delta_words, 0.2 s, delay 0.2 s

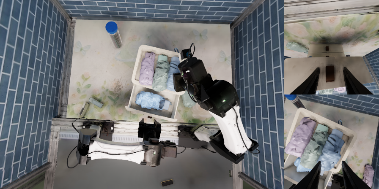R 160 578 146, -10 87 48, 98 1 20, 48. L 30 722 -57, 0 83 55, -99 -6 10, 56. Camera 926, -1 99 11, 100 1 0

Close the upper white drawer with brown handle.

R right 37 down 14 away 46 tipnear 1 cw 16 tipleft 2 close 5 L right 0 open 1
